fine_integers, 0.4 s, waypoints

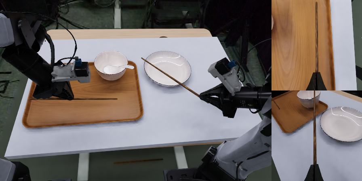R 216 -263 93, 47 66 -58, 77 -63 -9, 5. L 244 130 86, -7 -44 -89, -100 4 6, 4. Camera -84 -6 550, 59 -10 -80, -10 -99 5
21592,-26340,9346,-22273,-10014,-10894,450,24404,12984,8628,19121,-19642,3856,421

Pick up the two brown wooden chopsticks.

21508,-21937,8098,-20758,-13201,-10460,0,25009,11759,4043,17584,-20613,4815,0
